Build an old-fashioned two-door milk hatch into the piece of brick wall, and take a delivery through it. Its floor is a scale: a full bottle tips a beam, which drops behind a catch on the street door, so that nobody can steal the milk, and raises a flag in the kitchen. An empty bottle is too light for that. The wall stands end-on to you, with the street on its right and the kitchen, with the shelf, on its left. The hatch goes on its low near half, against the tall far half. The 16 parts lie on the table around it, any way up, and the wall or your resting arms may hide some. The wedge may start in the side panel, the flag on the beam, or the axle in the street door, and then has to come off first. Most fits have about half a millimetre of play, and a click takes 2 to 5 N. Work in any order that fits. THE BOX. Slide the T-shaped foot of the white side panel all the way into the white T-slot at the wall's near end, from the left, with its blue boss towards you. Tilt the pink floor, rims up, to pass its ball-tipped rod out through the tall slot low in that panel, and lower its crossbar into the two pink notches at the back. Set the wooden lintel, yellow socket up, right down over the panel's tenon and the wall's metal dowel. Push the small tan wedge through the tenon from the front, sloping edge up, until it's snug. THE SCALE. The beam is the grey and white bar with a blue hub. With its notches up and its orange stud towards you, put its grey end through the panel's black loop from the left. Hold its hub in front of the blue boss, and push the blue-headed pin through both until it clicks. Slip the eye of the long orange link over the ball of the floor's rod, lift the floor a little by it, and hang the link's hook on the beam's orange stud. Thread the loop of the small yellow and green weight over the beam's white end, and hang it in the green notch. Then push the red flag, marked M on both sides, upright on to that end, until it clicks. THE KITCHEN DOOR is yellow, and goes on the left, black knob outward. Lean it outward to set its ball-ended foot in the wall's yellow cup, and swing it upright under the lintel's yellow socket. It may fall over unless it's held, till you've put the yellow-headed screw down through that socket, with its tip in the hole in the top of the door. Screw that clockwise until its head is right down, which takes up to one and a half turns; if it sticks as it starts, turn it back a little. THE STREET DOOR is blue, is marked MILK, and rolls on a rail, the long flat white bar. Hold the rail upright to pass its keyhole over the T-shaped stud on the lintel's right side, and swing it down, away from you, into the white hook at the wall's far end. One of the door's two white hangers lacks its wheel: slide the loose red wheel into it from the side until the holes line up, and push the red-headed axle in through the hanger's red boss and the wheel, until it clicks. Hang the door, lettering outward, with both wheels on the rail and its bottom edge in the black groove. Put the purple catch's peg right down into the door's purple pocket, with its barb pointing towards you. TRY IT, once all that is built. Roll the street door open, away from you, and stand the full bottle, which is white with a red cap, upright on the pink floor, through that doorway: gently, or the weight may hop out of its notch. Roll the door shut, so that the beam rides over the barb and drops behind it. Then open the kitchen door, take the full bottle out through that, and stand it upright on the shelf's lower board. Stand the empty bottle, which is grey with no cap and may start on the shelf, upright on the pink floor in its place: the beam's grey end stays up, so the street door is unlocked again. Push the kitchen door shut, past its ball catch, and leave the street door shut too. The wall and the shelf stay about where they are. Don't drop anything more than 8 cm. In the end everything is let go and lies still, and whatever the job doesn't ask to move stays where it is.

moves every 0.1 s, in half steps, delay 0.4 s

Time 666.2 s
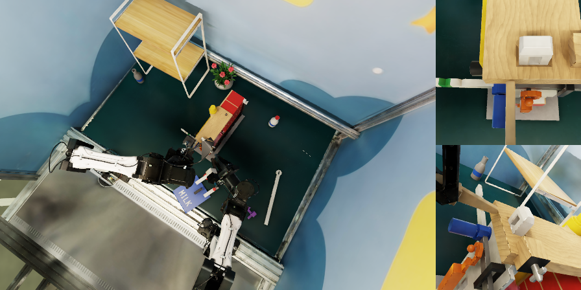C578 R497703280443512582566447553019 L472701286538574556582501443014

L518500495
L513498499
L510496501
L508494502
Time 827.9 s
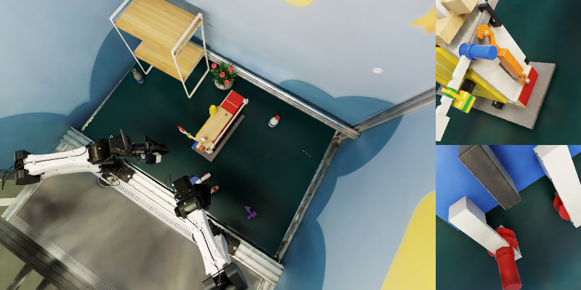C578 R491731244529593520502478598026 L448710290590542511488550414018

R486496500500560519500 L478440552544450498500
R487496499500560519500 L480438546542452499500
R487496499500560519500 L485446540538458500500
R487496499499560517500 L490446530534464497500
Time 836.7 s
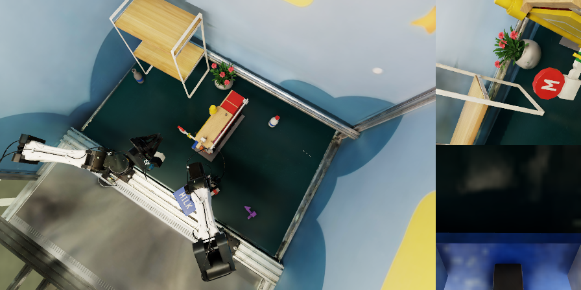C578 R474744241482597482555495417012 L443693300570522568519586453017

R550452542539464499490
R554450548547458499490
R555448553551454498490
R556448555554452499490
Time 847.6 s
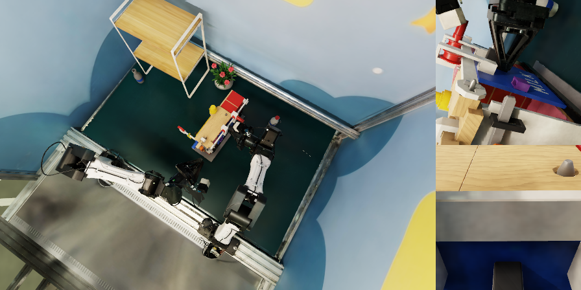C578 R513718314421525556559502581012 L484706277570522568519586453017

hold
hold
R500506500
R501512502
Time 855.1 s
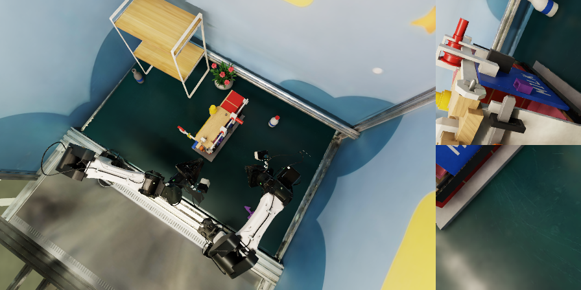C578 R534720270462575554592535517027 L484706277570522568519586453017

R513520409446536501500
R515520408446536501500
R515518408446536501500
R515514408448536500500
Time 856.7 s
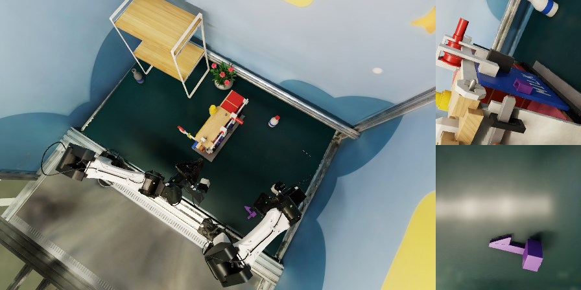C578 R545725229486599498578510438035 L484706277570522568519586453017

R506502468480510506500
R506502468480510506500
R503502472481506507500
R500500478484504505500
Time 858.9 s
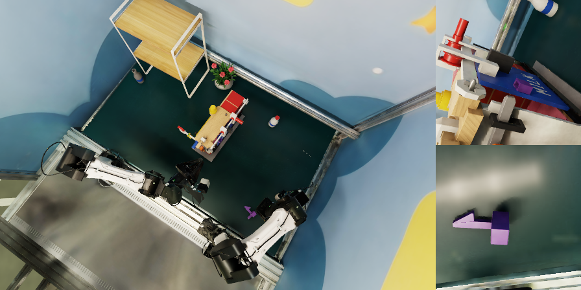C578 R547726221482597483570500428036 L484706277570522568519586453017

R488558500507508496500
R492540503508506497500
R495532503508504497500
R494528502506502498500
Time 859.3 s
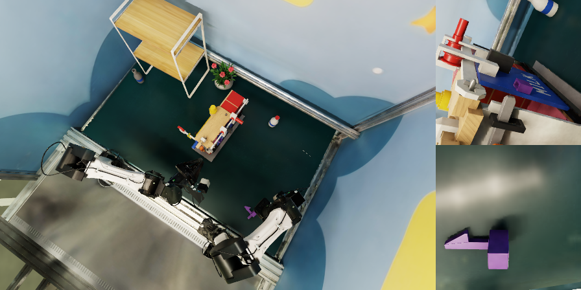C578 R546734220483597483567499425036 L484706277570522568519586453017

R486530497
R485528498
R487524499504502502500
R488522500
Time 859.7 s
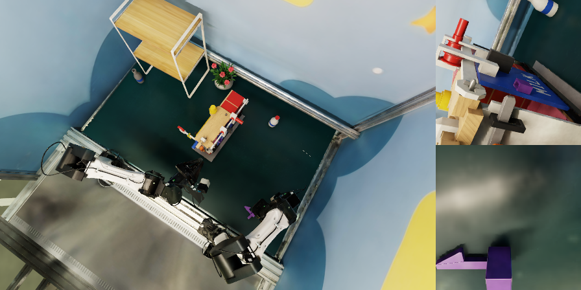C578 R544740219483597484565499424036 L484706277570522568519586453017

R488522500
R486524497502502503500
R487520499
R491516501
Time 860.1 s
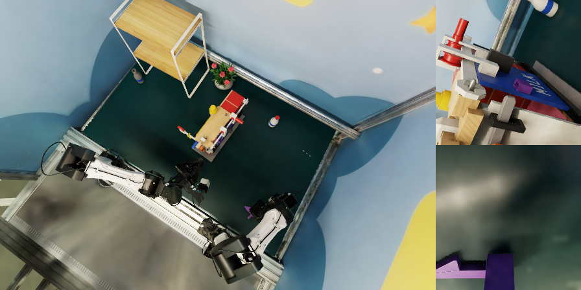C578 R543743218482597483565499424036 L484706277570522568519586453017

R491514501
R491512501
R490512499
R490512499
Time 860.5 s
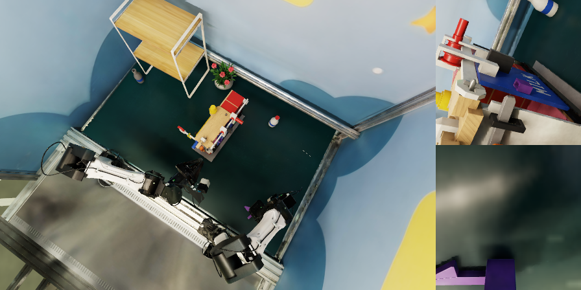C578 R542745218482597483565499424036 L484706277570522568519586453017

R491508501
R497504502
hold
hold
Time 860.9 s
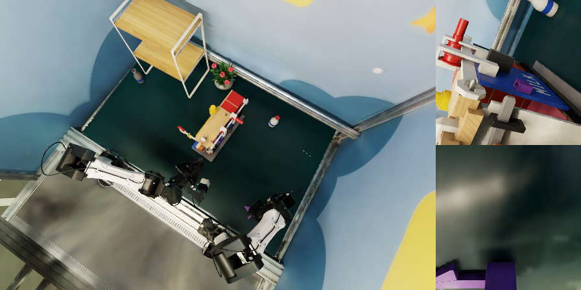C578 R542746218482597484564499424036 L484706277570522568519586453017

hold
hold
hold
R497500499500498500484
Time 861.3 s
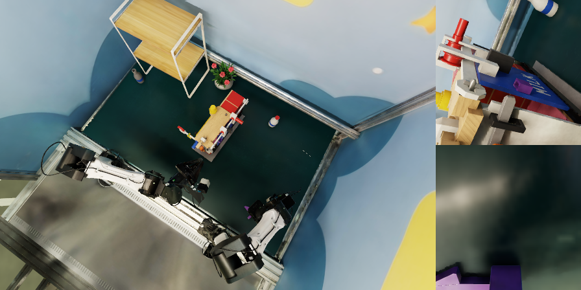C578 R541746218481597485564500423036 L484706277570522568519586453017

R497500499500498500484
R498500501500498500471
R499498503500498500480
R501498502500498500484
R501498502500498500484
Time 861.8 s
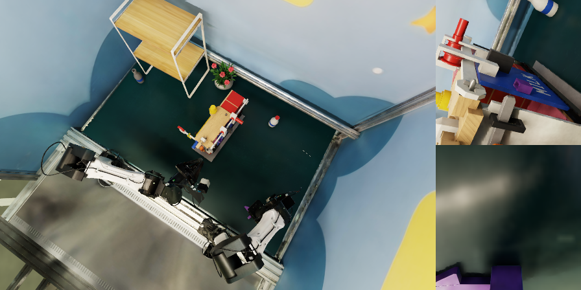C578 R541747218481597485564501423029 L484706277570522568519586453017

R501498502500498500484
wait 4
R492468505504496502490
R482438509507492507490
R483432532522482505490
R481440552534474502490
R472458565542466502490
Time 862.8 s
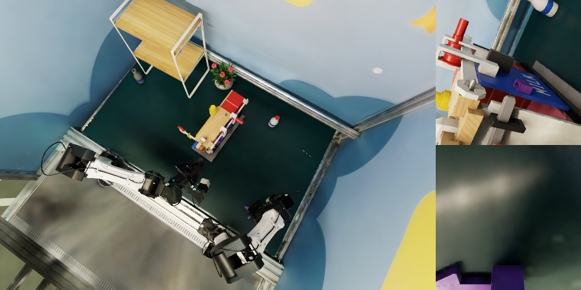C578 R541747218480597485564501423016 L484706277570522568519586453017

R470466571545464504490
R472468575549462502490
R474466578550462501490
R476464582554462499490
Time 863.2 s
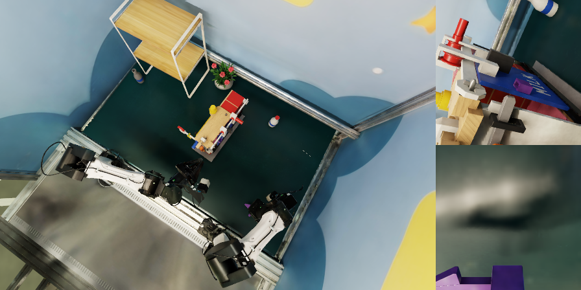C578 R540739222481598493570508429016 L484706277570522568519586453017

R477464583554462499490
R480464584554464496490
R480462584554464496490
R481460586554464496490
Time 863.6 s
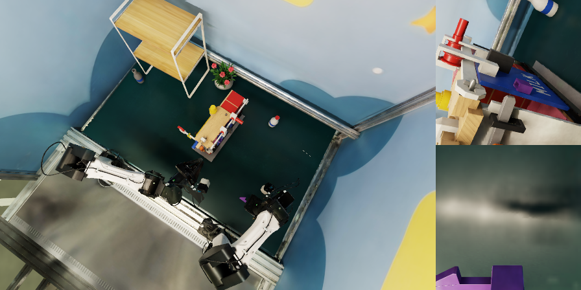C578 R535735231478597509580523445016 L484706277570522568519586453017

R478460585556464498490
R479458587557462497490
R479456587559462496490
R479454587559462496490
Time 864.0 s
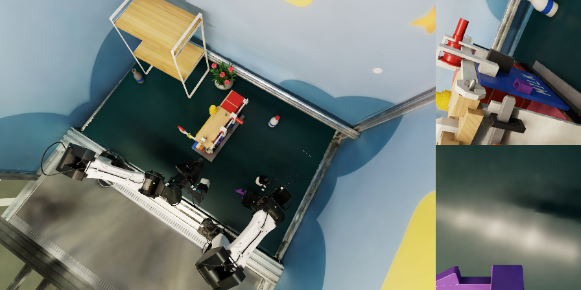C578 R531732241474593525587534465016 L484706277570522568518586453017

R479452587559462496490
R478452585557462497490
R478454585558462499490
R478456585558464499490
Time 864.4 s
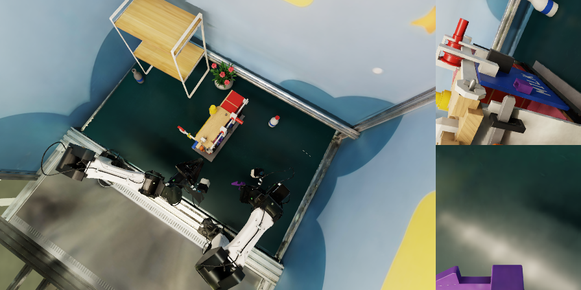C578 R527728250468586540591540488016 L484706277570522568518586453017

R477454583558464499490
R476452582558462499490
R476450582558462499490
R475450580559462500490
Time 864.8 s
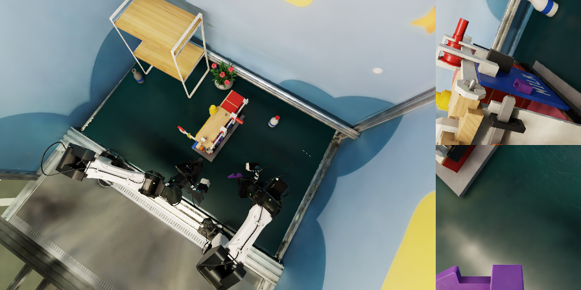C578 R524724260459576551591541512016 L484706277570522568518586453017

R474450578559462500490
R473448577559462500490
R472448575559462500490
R471448573559462500490
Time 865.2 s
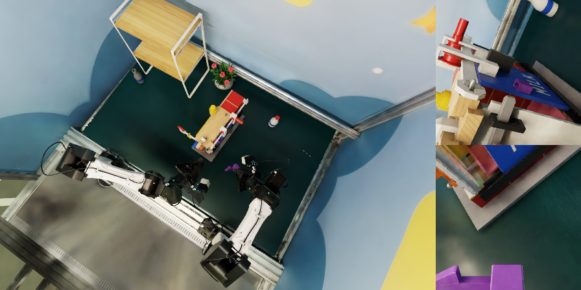C578 R520721269450563559586536535016 L484706277570522568518586453017

R471450570558462501490
R478458552546472502490
R480460546542474502490
R480464539537478503490
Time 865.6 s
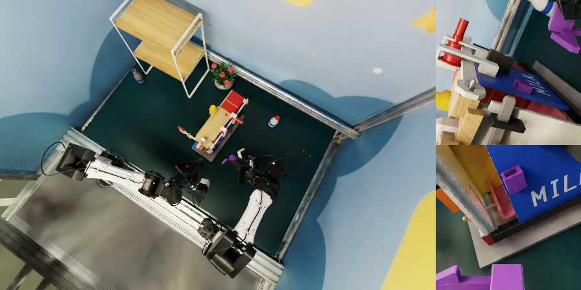C578 R517718278440552561579529553016 L484706277570522568518586453017

R482466542537476503490
R484472531530482502490
R487474527525484503490
R487474525523486502490
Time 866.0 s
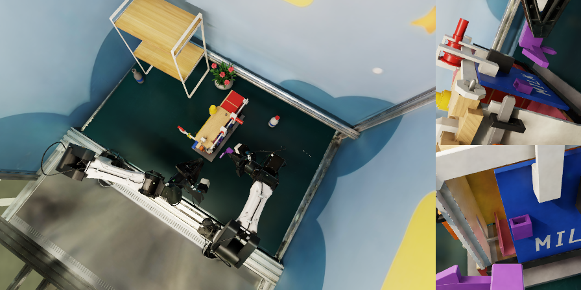C578 R514715286431540561571518568016 L484706277570522568518586453017

R488476526523486502490
R487480525521488503490
R488480522519488504490
R489480524519488504490
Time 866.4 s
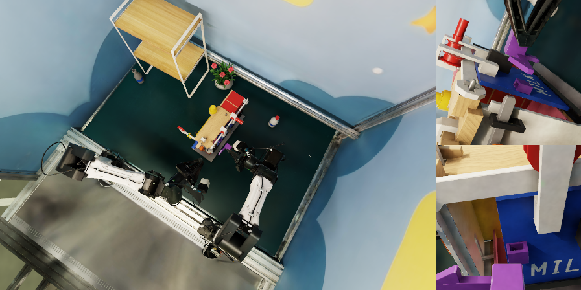C578 R512713290427534559565511575016 L484706277570522568518586453017

R491480523518488503490
R491482515517490504490
R491484508512492504490
R492484505510494505490
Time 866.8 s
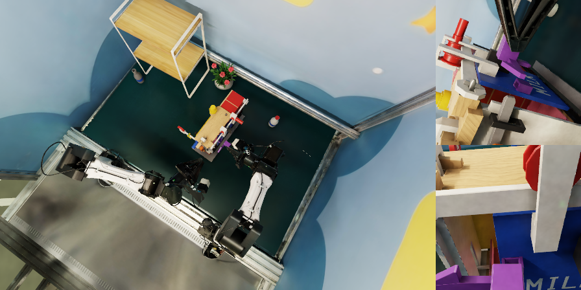C578 R511712293424531557562507578016 L484706277570522568518586453017

R493486504508496505490
R493486504508496505490
R494488506507496503490
R496492505506498501490
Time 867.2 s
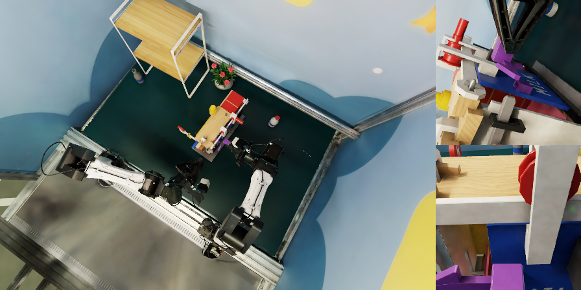C578 R511712295423529556560504580016 L484706277570522568518586453017

R499496503
hold
hold
hold
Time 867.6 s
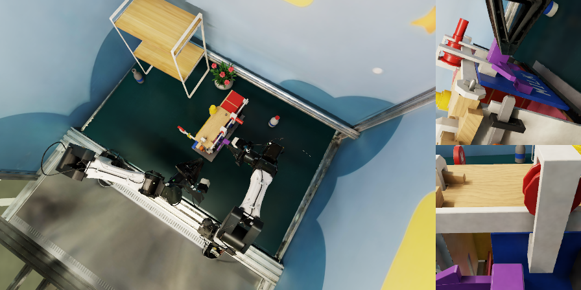C578 R510710296421526556558502581016 L484706277570522568518586453017

hold
R498504504
R494504509498504501490
R493506511
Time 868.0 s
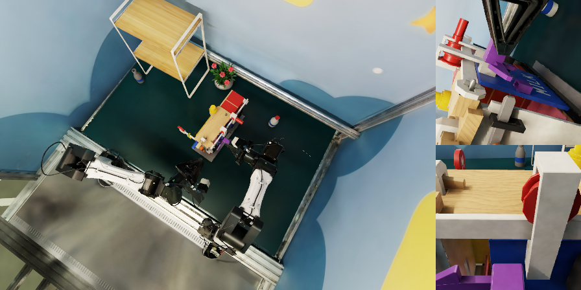C578 R510710296421525556558500582016 L484706277570522568518586453017

R486508509
R486502509
R486502504
R486500504
R486498504500502496490
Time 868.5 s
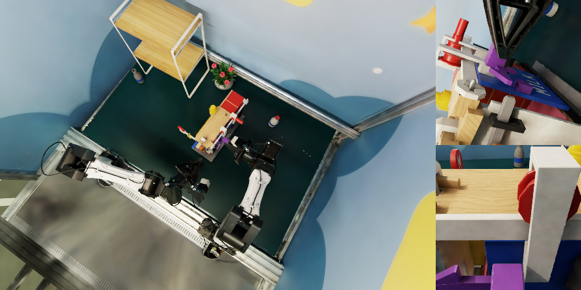C578 R509711297421524556558502581016 L484706277570522568518586453017

R488496503
R493496500500502493490
R499496498500504493490
R502496499500504493490
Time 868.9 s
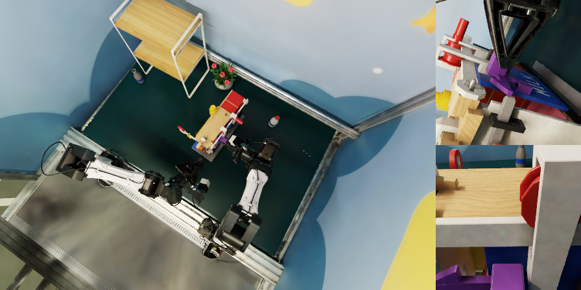C578 R507712298420523556558503581016 L484706277570522568518586453017

R502496499500504493490
R502496499500504493490
R501496497501504494490
hold
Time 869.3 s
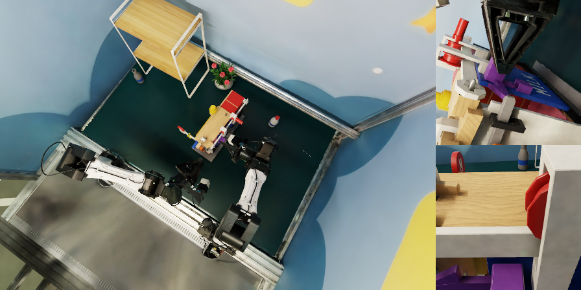C578 R506712299420523555557504582016 L484706277570522568518586453017

hold
hold
hold
hold
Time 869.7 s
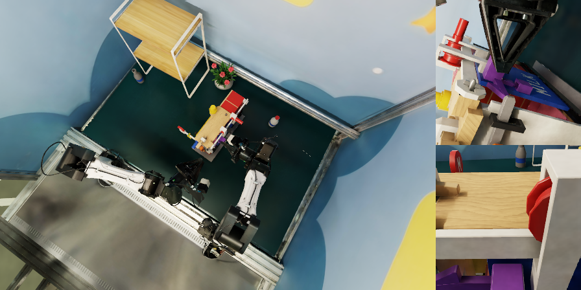C578 R506711299421525556558502581016 L484706277570522568518586453017

hold
R500504500
R500506500501498502490
R500510500
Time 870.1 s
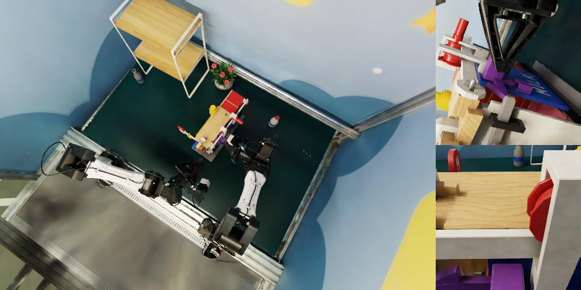C578 R506711298422525557559502581016 L484706277570522568518586453017

R500514500
R499520498
R500524500
R500522500
R501524502
R501528502
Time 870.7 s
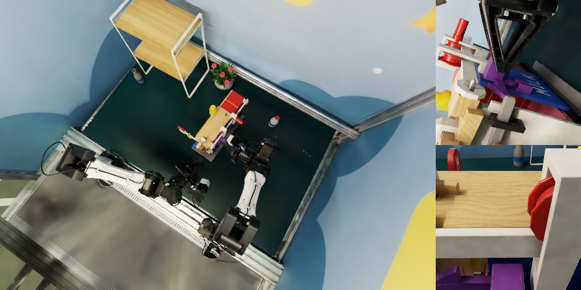C578 R506712298422525557559501581016 L484706277570522568518586453017

R499526503
R498528501
R500530500
R500528500
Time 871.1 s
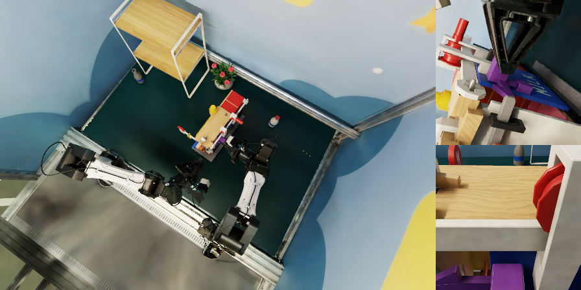C578 R506713298422525557559500581016 L484706277570522568518586453017

R501526502495500503490
R501520502
R501518502
R501518502
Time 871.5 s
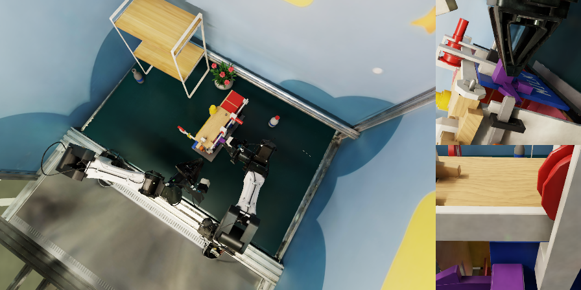C578 R506715298422525557559499581016 L484706277570522568518586453017

R501518502
R500516500
R500510500
hold
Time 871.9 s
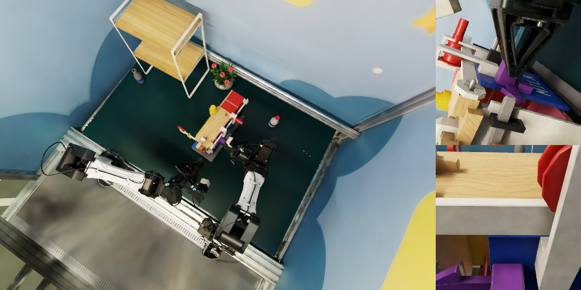C578 R506716298422525557559499581016 L484706277570522568518586453017

hold
hold
R500502500498500501514
R500502500498500501512
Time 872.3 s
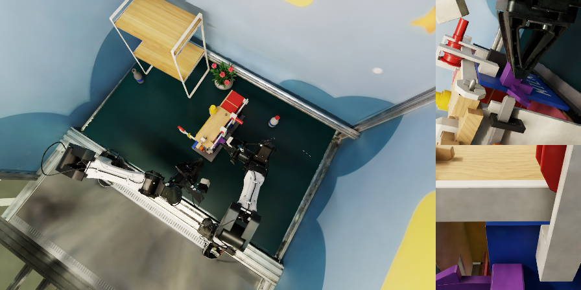C578 R506717298422525557559501581016 L484706277570522568518586453017

R500502500498500501511
hold
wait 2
R509496487
R514496474498498501500
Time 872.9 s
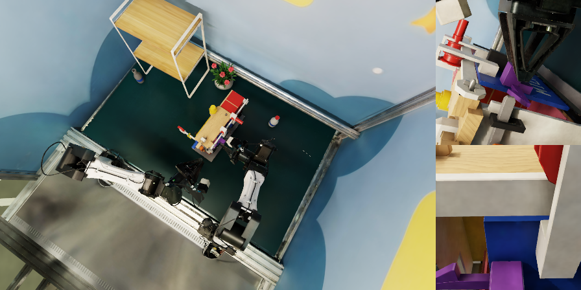C578 R506718298422525557559502581028 L484706277570522568518586453017

R525490468
R533480467
R539476475
R537478479504498502500
R531484508499498498500
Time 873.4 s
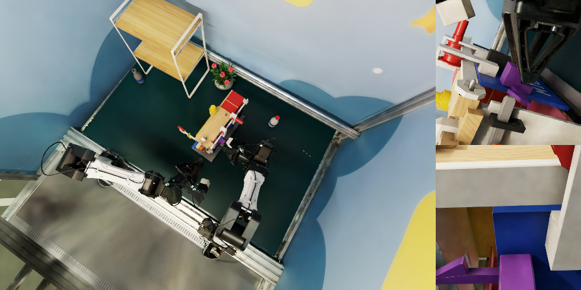C578 R505719297421526556559504581028 L484706277570522568518586453017

R526484531498500497500
R520484539498500494500
R517490539500500493500
R515494538497500492500
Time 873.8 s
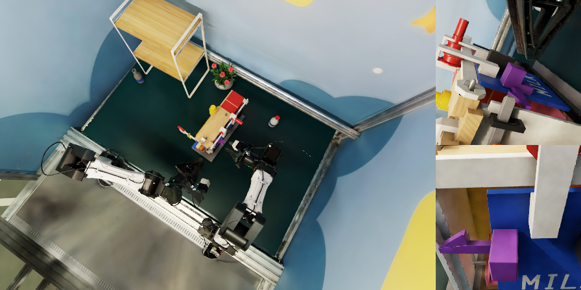C578 R512717294422527556559504581028 L484706277570522568518586453017

R511496536498500494500
R509496532497500495500
R509496525
R508496523498500494500
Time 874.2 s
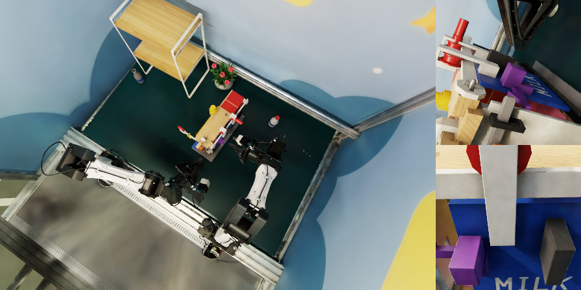C578 R515715299422528556559502581028 L484706277570522568518586453017

R508496521
R508496521
R508496521
R506496517
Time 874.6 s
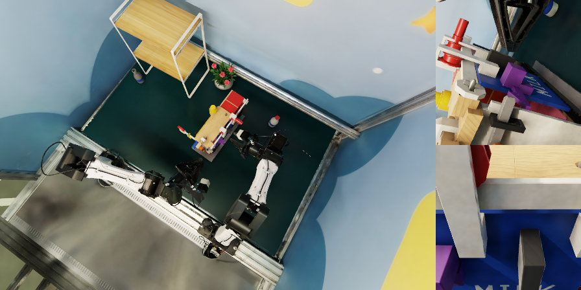C578 R516715304422530555558501581028 L484706277570522568518586453017

R505498511
R504496507
R503498505
R503496505
